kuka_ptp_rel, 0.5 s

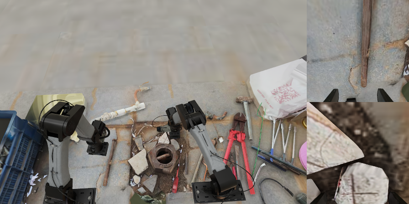R joints 16 177 103 -9 3 -74, 428 -193 4, 15 -1 -99, 99 0 15, 77. L joints -15 131 43 -3 0 -6, 252 245 158, -1 0 -100, -14 -99 0, 49. Camera -112 -46 1201, 55 -2 -83, -5 -100 -1

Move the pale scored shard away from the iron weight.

R: PTP_REL {A1 0.00, A2 0.03, A3 -0.28, A4 0.29, A5 0.00, A6 -0.01}
R: GRIP(76.7)
L: GRIP(50.4)
